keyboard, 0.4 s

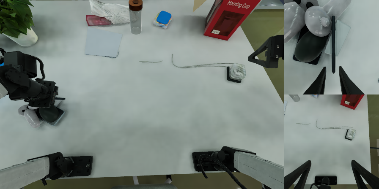R 354 242 222, -1 86 51, 100 -2 5, 94. L -383 481 194, -19 97 18, 5 -17 98, 31. Camera 559, 1 91 41, 100 -1 0

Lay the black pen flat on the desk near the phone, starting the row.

L> a1 f13 w2 x1
